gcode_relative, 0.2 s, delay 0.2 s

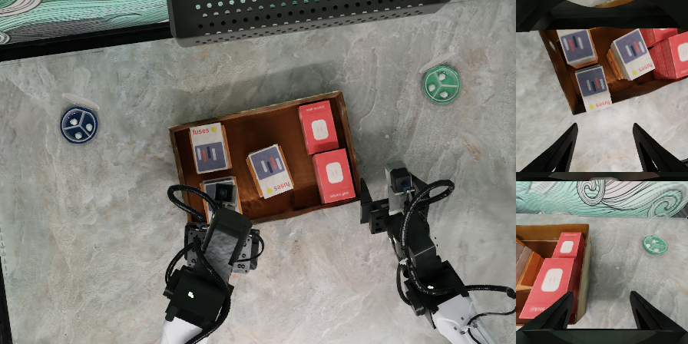R 410 -199 98, 81 7 -58, 8 -100 -1, 77. L 358 96 156, 32 -14 -94, -24 -97 7, 76. Camera 406 35 1273, 4 -1 -100, -14 -99 0

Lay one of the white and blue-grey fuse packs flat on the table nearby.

T1 G91 G1 X0.0 Y0.0 Z0.0 A0.0 B0.0 C0.0 S76.9
T2 G91 G1 X5.5 Y1.4 Z-11.1 A0.5 B1.6 C2.8 S77.0
